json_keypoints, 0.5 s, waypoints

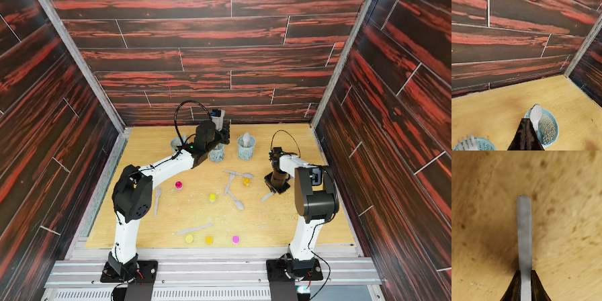R 322 -282 13, -3 0 -100, -83 -56 2, 11. L 524 -67 241, 83 -51 -24, -46 -86 23, 0. Camera -114 -63 881, 62 1 -78, -1 -100 -1
{"right": {"points": [325.2, -281.6, 133.2, 334.6, -273.2, 12.9, 309.0, -290.4, 13.6]}, "left": {"points": [424.9, -6.5, 269.1, 519.8, -75.9, 243.1, 529.0, -58.7, 238.5]}}

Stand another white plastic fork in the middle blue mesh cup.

{"right": {"points": [323.2, -281.9, 133.6, 341.4, -268.3, 13.4, 300.8, -294.4, 13.9]}, "left": {"points": [421.1, 1.1, 269.6, 509.9, -78.3, 242.8, 530.5, -38.5, 232.3]}}
